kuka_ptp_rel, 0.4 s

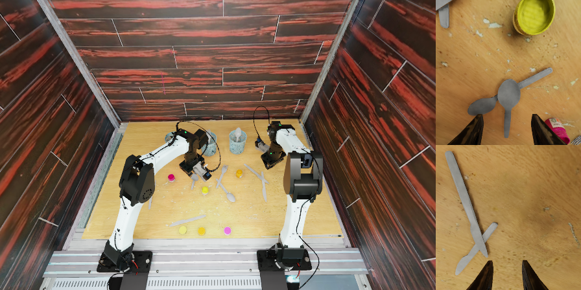R joints -1 119 96 -67 0 -36, 395 -311 68, -2 0 -100, 57 -82 -1, 32. L joints -33 131 114 -73 0 99, 371 62 58, -1 1 -100, -74 68 2, 52. Camera -114 -63 881, 62 1 -78, -1 -100 -1

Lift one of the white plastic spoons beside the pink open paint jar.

R: PTP_REL {A1 -0.03, A2 0.03, A3 0.01, A4 -0.20, A5 -0.01, A6 -0.07}
R: GRIP(31.4)
L: PTP_REL {A1 -0.09, A2 0.22, A3 -4.27, A4 4.59, A5 -0.03, A6 0.61}
L: GRIP(56.3)
